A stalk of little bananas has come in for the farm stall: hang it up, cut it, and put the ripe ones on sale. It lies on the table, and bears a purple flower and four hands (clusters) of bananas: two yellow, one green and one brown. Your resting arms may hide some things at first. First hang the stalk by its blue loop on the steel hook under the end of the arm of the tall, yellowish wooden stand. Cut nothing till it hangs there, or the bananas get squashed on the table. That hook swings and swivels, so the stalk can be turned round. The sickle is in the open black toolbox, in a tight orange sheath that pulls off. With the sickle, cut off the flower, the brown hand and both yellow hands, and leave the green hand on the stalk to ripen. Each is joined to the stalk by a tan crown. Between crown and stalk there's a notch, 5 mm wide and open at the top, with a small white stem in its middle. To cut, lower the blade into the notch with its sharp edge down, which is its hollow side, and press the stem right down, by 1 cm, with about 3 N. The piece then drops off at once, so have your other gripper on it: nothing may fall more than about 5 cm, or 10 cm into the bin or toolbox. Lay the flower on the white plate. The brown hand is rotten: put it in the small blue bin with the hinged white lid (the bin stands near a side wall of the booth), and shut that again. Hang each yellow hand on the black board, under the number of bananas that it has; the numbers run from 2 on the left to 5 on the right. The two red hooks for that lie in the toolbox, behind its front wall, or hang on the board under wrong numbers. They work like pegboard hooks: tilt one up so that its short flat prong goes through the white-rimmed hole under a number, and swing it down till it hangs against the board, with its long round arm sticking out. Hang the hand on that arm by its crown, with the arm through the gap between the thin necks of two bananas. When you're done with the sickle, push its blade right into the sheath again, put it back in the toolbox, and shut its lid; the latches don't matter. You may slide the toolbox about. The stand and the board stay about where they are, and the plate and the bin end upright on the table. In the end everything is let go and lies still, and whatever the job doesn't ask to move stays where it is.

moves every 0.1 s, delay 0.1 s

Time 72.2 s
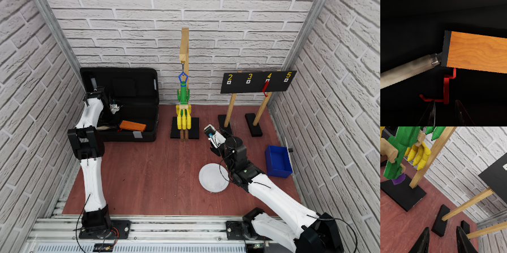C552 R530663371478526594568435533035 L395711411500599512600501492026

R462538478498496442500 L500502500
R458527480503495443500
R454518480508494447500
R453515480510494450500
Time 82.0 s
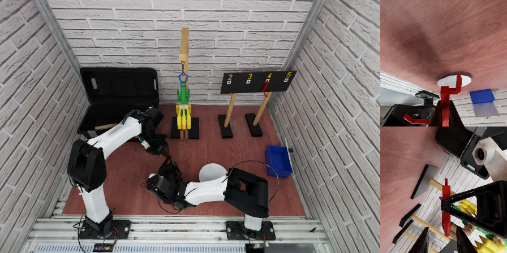C552 R482690352491526596452414518035 L478693358546588484544494590008

R495502512
R495500508
R495499507
R495498508
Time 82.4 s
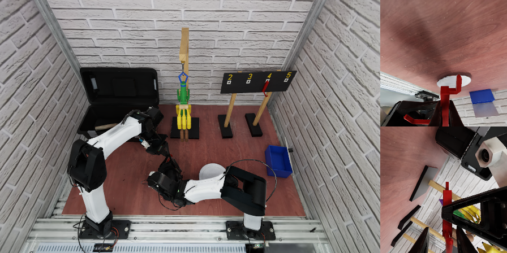C552 R482691355491526596451415518035 L478693358546588484544494590008

R495499510
R494499510 L501500498
R493499508 L501500497
R493498504500498502500 L501499497
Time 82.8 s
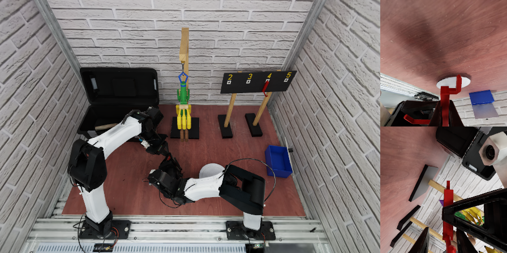C552 R482692357492526596451415519035 L478694358545588485543494590008

R492497502500497502500 L501499497
R493497501500497502500 L501499498
R493497501500497502464 L501499498
R493497501500497502464 L501499498
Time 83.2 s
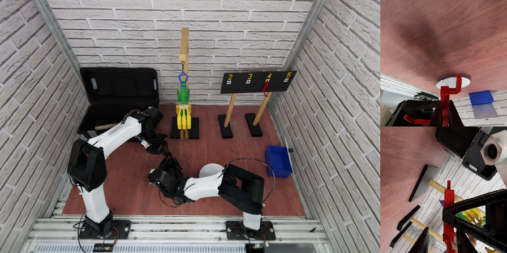C552 R482691358491526596451415518025 L478694359545588485543494590008

R496499500500498500486
R497501500500499499490
R498501500500499500490
R498501500500499500490
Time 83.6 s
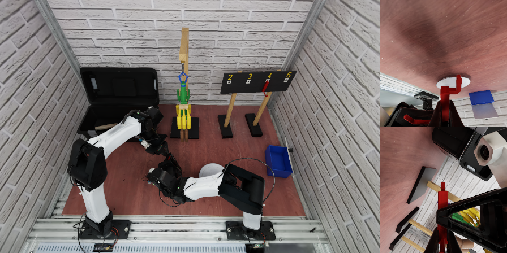C552 R481691358490525596452414518011 L478694359545588484543494590008

L501499498
L501499498
L501499498
L501499498
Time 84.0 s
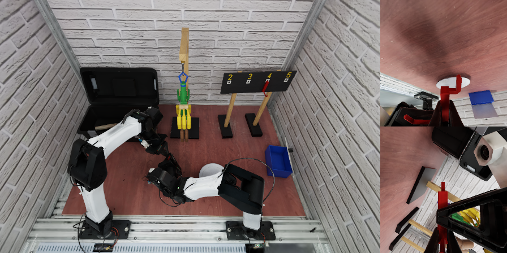C552 R481691358490525596452414517011 L478694359545588484543494590008

L501499498
L501499498
L501499498
L501499498
L501499498
L501499498
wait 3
L501499499500500500518
L501499499500500500518
L500499499500500500515
R502499500
R502499500
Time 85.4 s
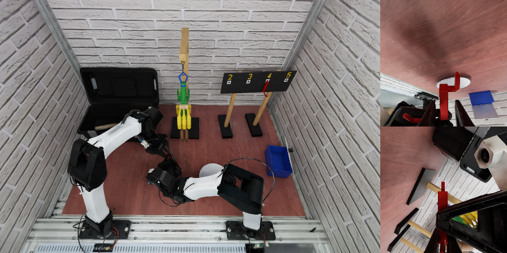C552 R480691358489525596451414517011 L478694359545588484543494590025

R502499500
R502499500 L495489501
R502499500 L490478503
R502497493 L477473524509509499500
R503495485 L466471547519519498500
R517482471498504510490 L454479562527527500500
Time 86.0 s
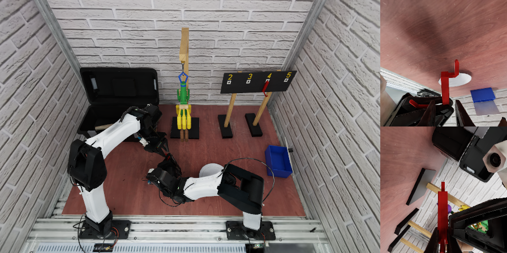C552 R480691358488526596452414517011 L476687360546587485547490588026

R532468459495507520490 L442497568529531505500
R552454460493513531490 L435511563528536511507
R565449467491518538490 L431515561529539514507
R575460483488524539490 L426515559531541516506
